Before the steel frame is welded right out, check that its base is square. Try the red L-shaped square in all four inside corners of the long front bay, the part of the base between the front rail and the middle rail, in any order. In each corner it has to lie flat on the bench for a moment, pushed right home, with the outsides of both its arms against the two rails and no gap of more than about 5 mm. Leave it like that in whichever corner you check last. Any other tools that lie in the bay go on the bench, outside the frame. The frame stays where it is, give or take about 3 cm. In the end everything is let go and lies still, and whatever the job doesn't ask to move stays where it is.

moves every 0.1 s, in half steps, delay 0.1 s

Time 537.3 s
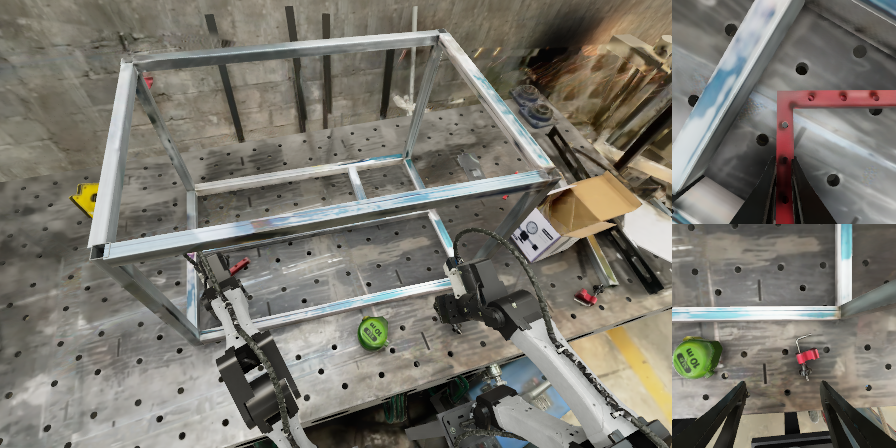C557 R578706325491591540598500522073 L427734338470590530574503567016

L476430595529588509490
L489442576523572508490
L499446560521558505490
L505444547519538505490
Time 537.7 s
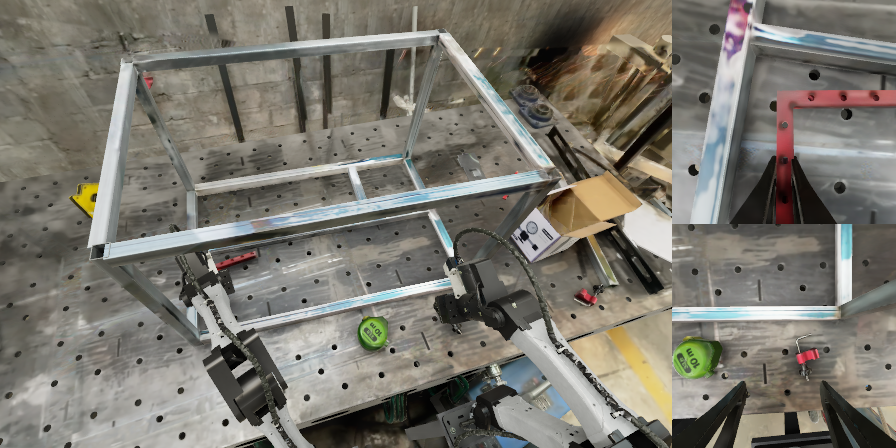C557 R578706325491591540598500522073 L423732346483589543593500536016

L503440544521524505490
L500436541523514506490
L496436542523510506490
L493434544523508506490
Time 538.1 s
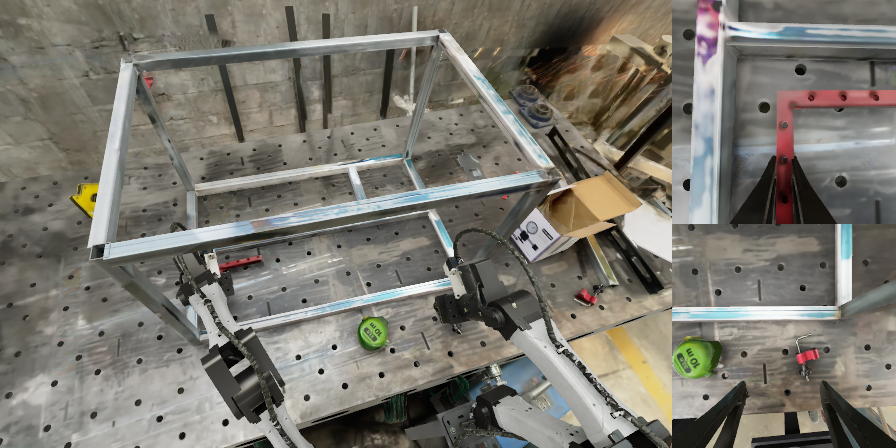C557 R578706325491591540598500522073 L424733347489589544597499526016

L491436543523506506490
L492440539521506505490
L496458526516504504490
L498472516512502503490
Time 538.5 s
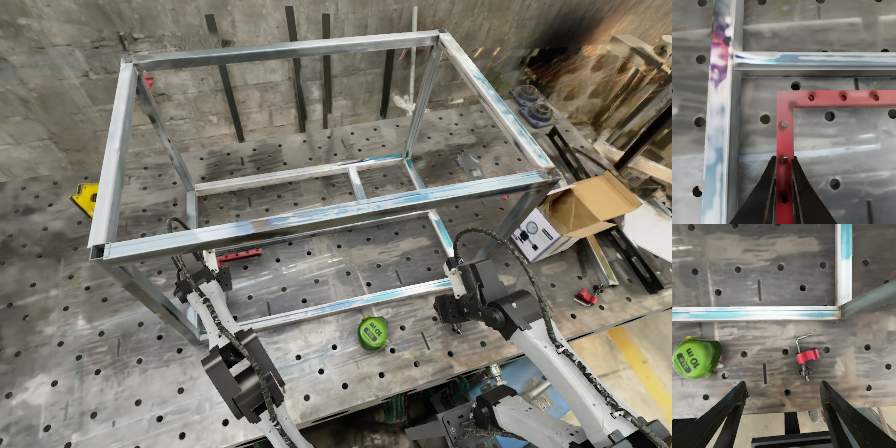C557 R578706325491591540598500522073 L423728350489586549597499523016

L498478510507500504490
L497480505505500503490
L497484503
L498484501
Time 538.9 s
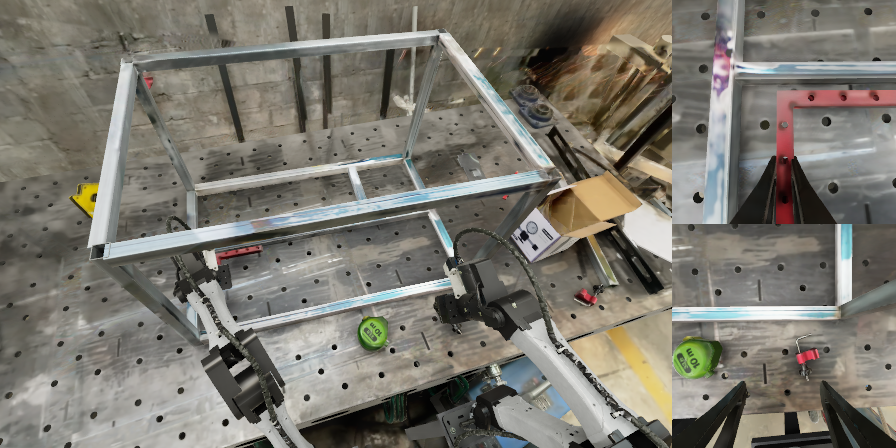C557 R578706325491591540598500522073 L423727352490585552597498522016

L498486501
L500486502
L500486500
L500488500
L498494500
L500500500
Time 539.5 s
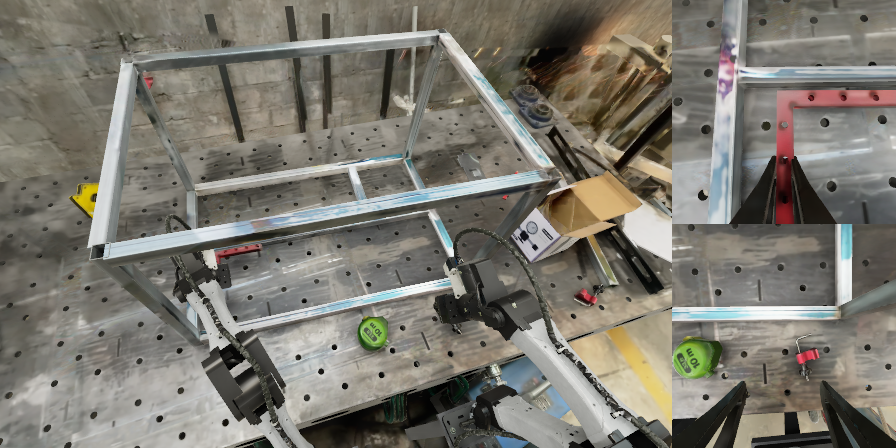C557 R578706325491591540598500522073 L423724352489584553597499522016

L500506498
L500508498
L500506498
L500506498
L500506498
L500506498
L493528504
L489546510
L484560513
L484572513
